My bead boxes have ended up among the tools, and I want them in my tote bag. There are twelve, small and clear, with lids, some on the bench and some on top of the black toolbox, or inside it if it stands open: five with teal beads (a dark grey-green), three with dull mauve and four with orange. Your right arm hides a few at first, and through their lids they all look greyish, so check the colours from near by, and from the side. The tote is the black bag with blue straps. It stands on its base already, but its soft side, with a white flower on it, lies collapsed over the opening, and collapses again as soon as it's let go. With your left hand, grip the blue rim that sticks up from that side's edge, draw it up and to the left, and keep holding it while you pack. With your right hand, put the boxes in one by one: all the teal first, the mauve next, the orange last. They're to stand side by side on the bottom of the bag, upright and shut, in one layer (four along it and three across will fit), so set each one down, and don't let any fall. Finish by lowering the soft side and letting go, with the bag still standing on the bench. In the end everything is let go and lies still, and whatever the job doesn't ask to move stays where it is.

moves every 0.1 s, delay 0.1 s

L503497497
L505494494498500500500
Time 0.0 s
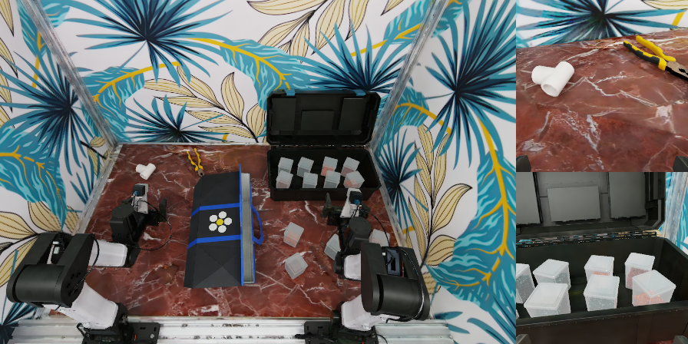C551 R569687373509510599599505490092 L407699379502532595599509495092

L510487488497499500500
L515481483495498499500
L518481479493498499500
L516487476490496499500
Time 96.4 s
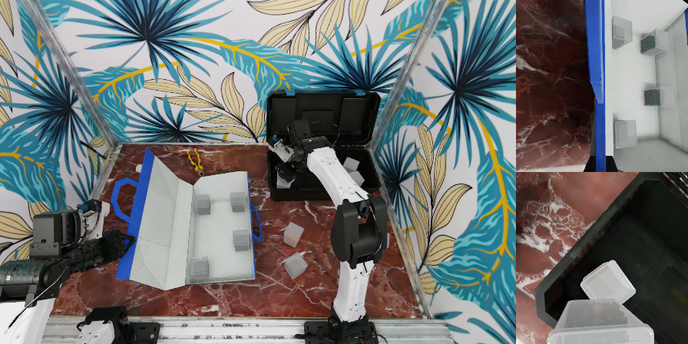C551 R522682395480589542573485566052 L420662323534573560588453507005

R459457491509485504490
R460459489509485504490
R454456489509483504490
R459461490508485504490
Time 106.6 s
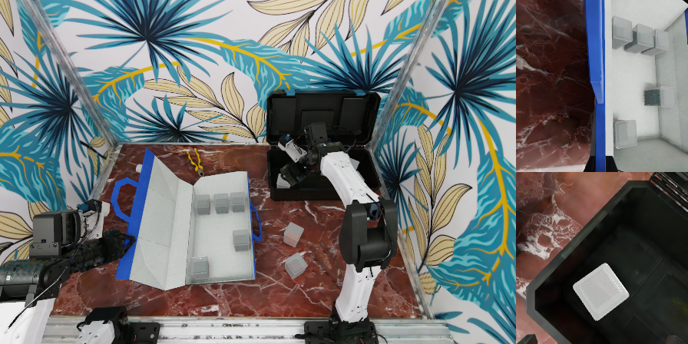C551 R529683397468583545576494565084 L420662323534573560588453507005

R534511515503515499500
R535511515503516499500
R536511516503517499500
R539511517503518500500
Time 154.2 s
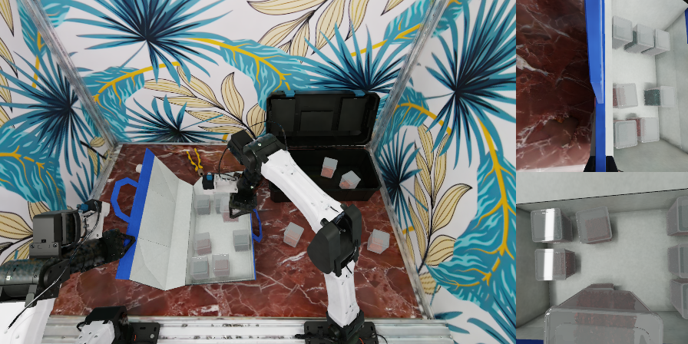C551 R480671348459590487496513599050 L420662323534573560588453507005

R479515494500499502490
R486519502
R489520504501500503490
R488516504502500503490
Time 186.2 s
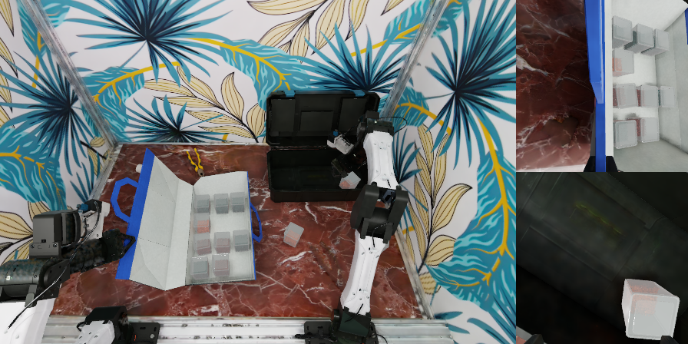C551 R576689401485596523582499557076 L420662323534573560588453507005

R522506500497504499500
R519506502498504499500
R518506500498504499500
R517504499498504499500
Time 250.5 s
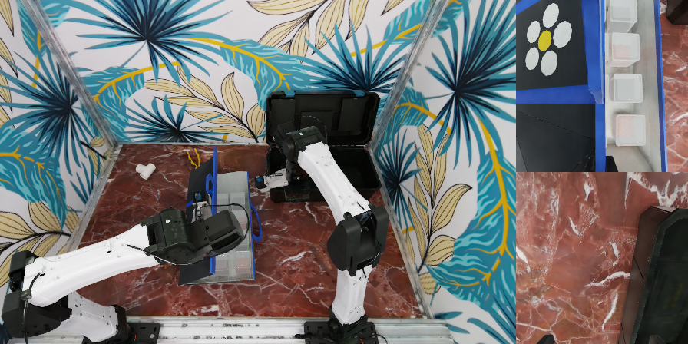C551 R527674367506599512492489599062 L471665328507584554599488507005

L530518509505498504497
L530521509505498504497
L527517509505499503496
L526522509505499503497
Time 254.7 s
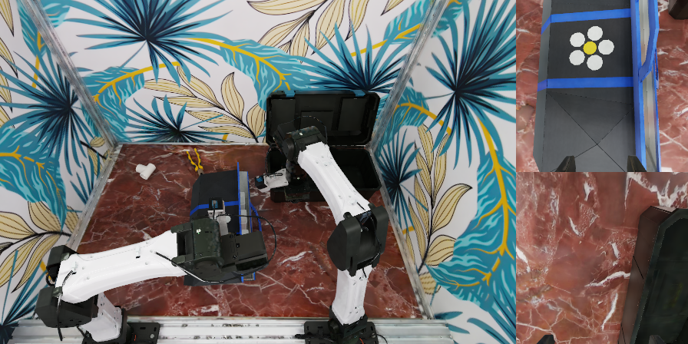C551 R527674367506599512492489599062 L476659320496582557600500507034

hold
hold
hold
hold
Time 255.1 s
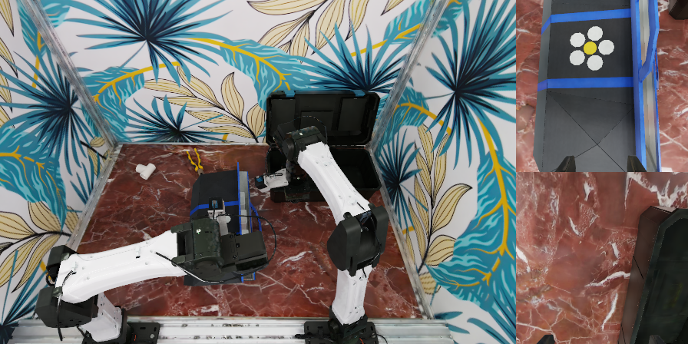C551 R527674367506599512492489599062 L476659320496582557600500507034

hold
hold
hold
hold
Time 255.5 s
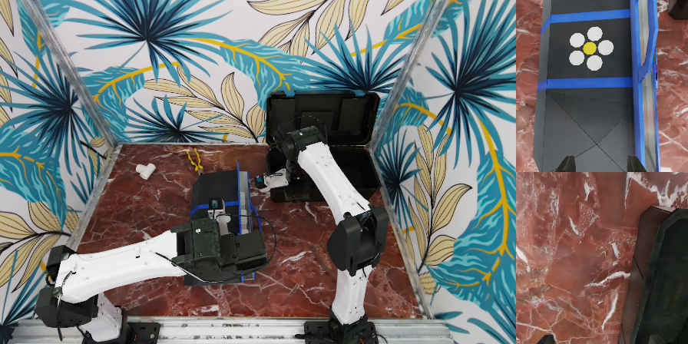C551 R527674367506599512492489599062 L476659320496582557600500507034

hold
hold
hold
hold
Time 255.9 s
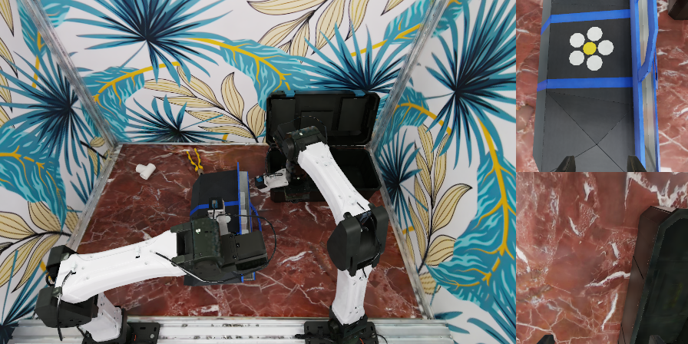C551 R527674367506599512492489599062 L476659320496582557600500507034

done
